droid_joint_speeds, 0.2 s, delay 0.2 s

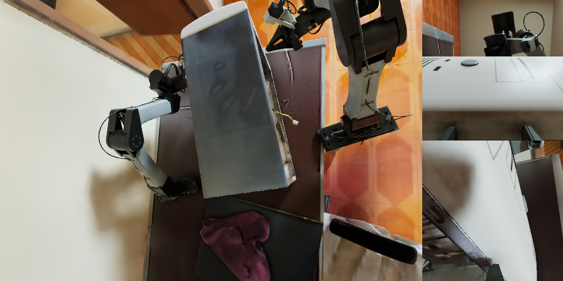R joints -2 111 72 -62 -74 -82, 327 -200 149, -1 96 -26, 94 -8 -33, 0. L joints -24 126 61 64 70 -90, 361 15 150, -7 -100 0, 0 0 100, 55. Camera -75 -175 842, 24 34 -91, -28 -87 -40

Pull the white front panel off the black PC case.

[0.04, -0.06, -0.06, 0.14, 0.01, 0.16, 1.00, 0.00, 0.00, 0.00, 0.00, 0.00, 0.00, 0.40]
